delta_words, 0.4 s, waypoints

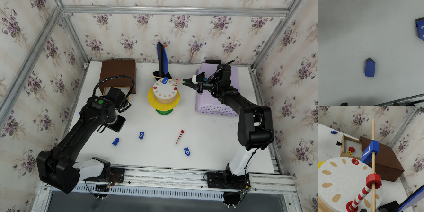R 126 726 559, -96 13 23, 15 -45 88, 11. L -213 790 352, -4 99 13, 90 9 -42, 40. Camera 950, -1 86 50, 100 1 0

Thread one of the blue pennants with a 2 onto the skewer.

R right 0 close 11 L left 35 down 79 near 41 tipnear 8 cw 4 tipright 2 open 1
